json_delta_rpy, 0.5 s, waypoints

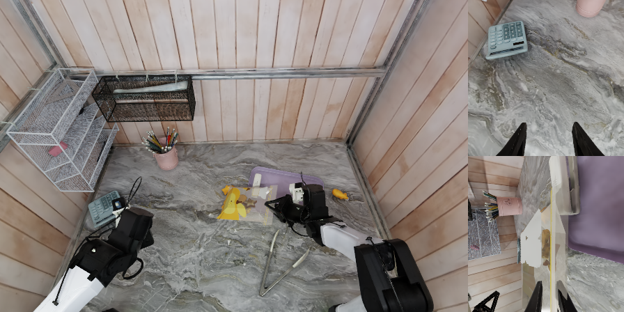R 363 -144 104, 53 70 -48, -22 -43 -88, 15. L 251 274 181, 62 24 -74, 36 -93 0, 48. Camera -61 -26 894, 64 0 -77, -2 -100 -2

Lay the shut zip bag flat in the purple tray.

{"right": {"position": {"x": 32.5, "y": -61.3, "z": 41.6}, "rotation": {"roll": 2.3, "pitch": -7.5, "yaw": 0.7}, "grip": 0.11}, "left": {"rotation": {"roll": 0.0, "pitch": -0.1, "yaw": -0.1}}}
